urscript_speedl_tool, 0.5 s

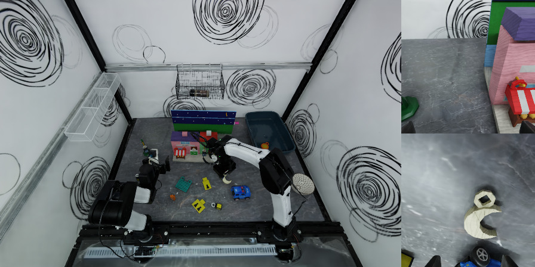R 129 823 392, 11 98 -14, 81 -1 58, 52. L -227 780 477, 7 24 97, 100 -1 -7, 89. Camera 890, 0 77 64, 100 0 0

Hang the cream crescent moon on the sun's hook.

speedl(in_tool([0.000, 0.003, 0.064, 0.02, -0.01, -0.02]), a=5) # right
rq_move(105) # right
speedl(in_tool([0.000, 0.000, 0.000, 0.00, 0.00, 0.00]), a=5) # left
rq_move(0) # left
